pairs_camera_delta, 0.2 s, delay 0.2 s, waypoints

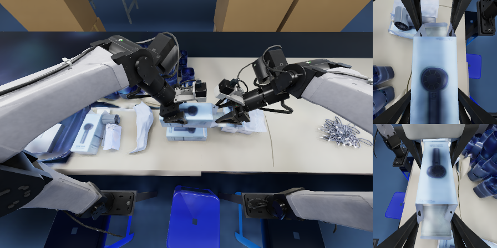R 111 -37 432, -76 29 58, 3 -88 48, 57. L -7 -39 433, 51 41 76, -1 88 -47, 70. Camera 555, -1 -46 -89

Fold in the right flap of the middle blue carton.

R: position x=-2 y=-2 z=+5 rotation rx=+0.4 ry=-0.6 rz=+0.3 grip=-25 | L: rotation rx=+0.3 ry=-0.3 rz=-0.5 grip=-3
